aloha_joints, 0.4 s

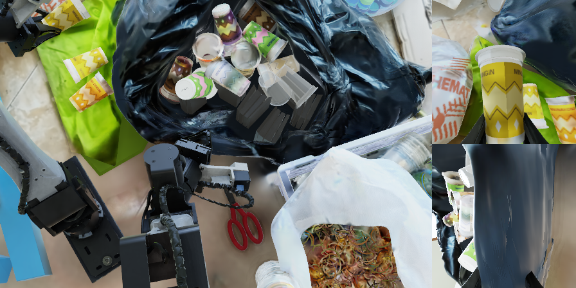R joints 67 133 56 38 26 104, 259 216 101, 68 46 -58, -41 -41 -81, 34. L joints 89 125 72 -36 46 89, 127 569 148, 72 1 -70, 0 -100 -1, 37. Camera 147 2 1049, 13 20 -97, 84 -54 0
[1.552, 2.175, 1.252, -0.620, 0.797, 1.549, 0.40, 1.163, 2.326, 0.969, 0.662, 0.456, 1.820, 0.36]

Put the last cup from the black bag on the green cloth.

[1.574, 2.395, 1.341, -0.540, 0.848, 1.577, 0.39, 1.163, 2.326, 0.969, 0.662, 0.456, 1.820, 0.33]
